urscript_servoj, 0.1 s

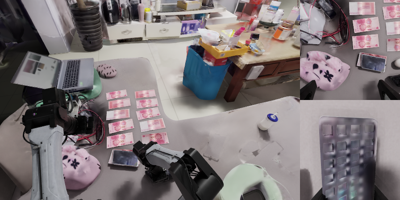R joints 38 87 43 -56 16 119, 172 -104 19, 3 -32 -95, -99 -16 2, 56. L joints 14 77 98 -85 6 10, 273 229 300, 45 1 -89, 4 -100 1, 95. Camera -103 -42 831, 70 -2 -72, -6 -100 -2
servoj([0.6589, 1.5216, 0.7545, -0.9840, 0.2742, 2.0812]) # right
rq_move(103) # right
servoj([0.2467, 1.3457, 1.7131, -1.4781, 0.1093, 0.1770]) # left
rq_move(0) # left

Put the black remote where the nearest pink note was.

servoj([0.6589, 1.5232, 0.7563, -0.9874, 0.2757, 2.0812]) # right
rq_move(131) # right
